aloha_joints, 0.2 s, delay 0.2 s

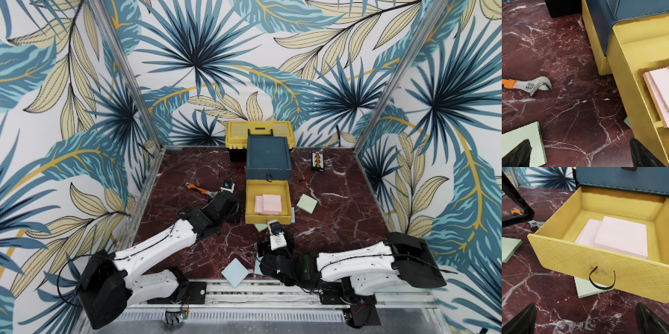R joints 85 79 36 -4 60 41, 171 -23 132, 88 27 -39, 30 -95 2, 84. L joints -43 65 44 -25 -22 -21, 276 133 150, 71 -17 -68, -24 -97 -1, 82. Camera -131 63 877, 64 -2 -77, 0 -100 2
[-0.748, 1.134, 0.761, -0.441, -0.378, -0.367, 0.88, 1.482, 1.374, 0.621, -0.065, 1.044, 0.720, 0.89]

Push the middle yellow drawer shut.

[-0.748, 1.134, 0.761, -0.441, -0.378, -0.367, 0.87, 1.183, 1.518, 0.607, 0.365, 0.879, 0.403, 0.88]
